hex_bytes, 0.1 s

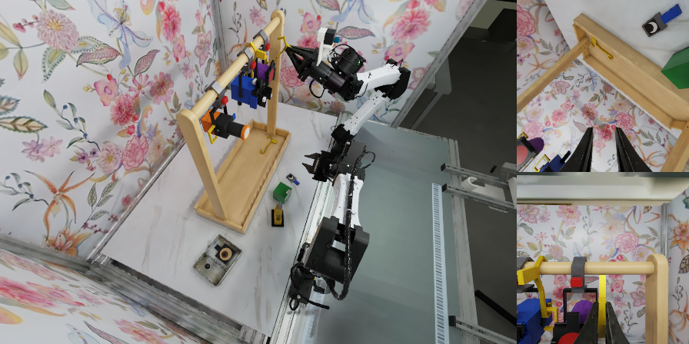R 99 362 706, -83 -41 37, 40 0 92, 8. L 174 659 496, -53 51 68, -28 65 -71, 26. Camera 883, -1 83 56, 100 1 0

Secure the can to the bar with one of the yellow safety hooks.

7F680681A800800800FFF800800800800800800B72
